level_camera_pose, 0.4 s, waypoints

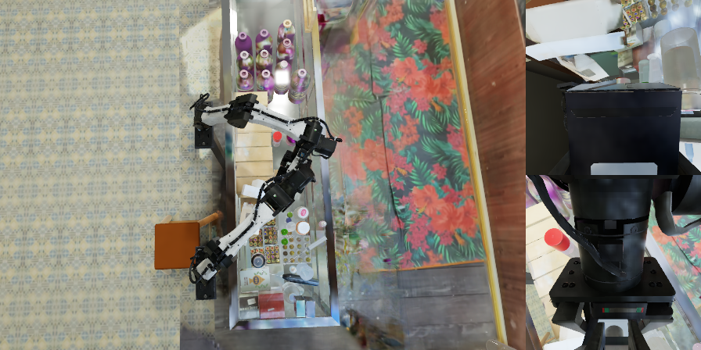R 117 1201 220, 23 80 55, 92 1 -40, 18. L 106 1292 206, -31 65 -69, 92 1 -40, 59. Camera 1454, 0 99 16, 100 0 0
R529800305523580555592501460018 L527823301469565431592501460059

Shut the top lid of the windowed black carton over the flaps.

R529801305523580555592501460016 L527823301469565431592501460057
